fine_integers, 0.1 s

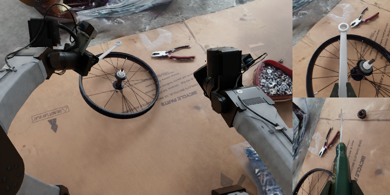R 363 -205 203, 75 -13 -64, -58 -59 -56, 29. L 439 160 188, 59 -46 -66, -58 -81 4, 12. Camera -1 -5 697, 50 -1 -87, -1 -100 1
36272,-20534,20273,-23108,12485,-11555,2874,43891,15999,18810,25094,-7787,11069,1233

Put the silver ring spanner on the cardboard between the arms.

35732,-20731,18315,-24369,11390,-12674,0,40376,13704,20825,24225,-8932,11620,0
